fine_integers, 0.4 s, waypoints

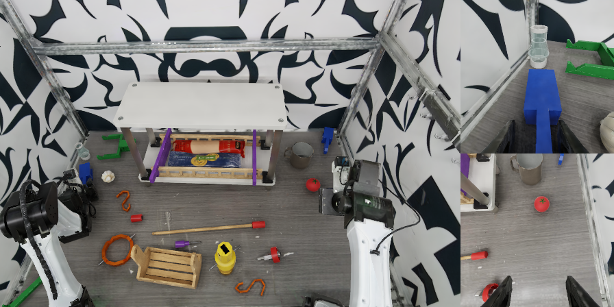R 271 -363 222, 57 -5 -82, -8 -100 1, 57. L 463 472 26, 91 32 -27, 34 -94 0, 45. Camera -110 -83 889, 63 0 -77, -1 -100 -1
27053,-36267,22221,29596,-1141,9391,5739,46293,47245,2636,-23190,-4069,-17546,4465

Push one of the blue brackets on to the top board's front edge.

27053,-36268,22219,29585,-1115,9405,5788,46387,46948,2636,-23223,-4006,-17586,4434
